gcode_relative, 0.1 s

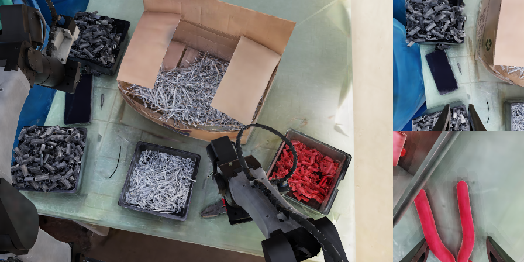R 250 -92 15, 4 -16 -99, -90 -43 3, 70. L 394 338 203, 45 -2 -89, -3 -100 0, 24. Camera 51 -32 896, 37 9 -92, 24 -97 0

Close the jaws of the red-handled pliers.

T1 G91 G1 X0.0 Y0.5 Z5.4 A0.1 B-0.1 C0.0 S71.3
T2 G91 G1 X0.0 Y0.0 Z0.0 A0.0 B0.0 C0.0 S23.9
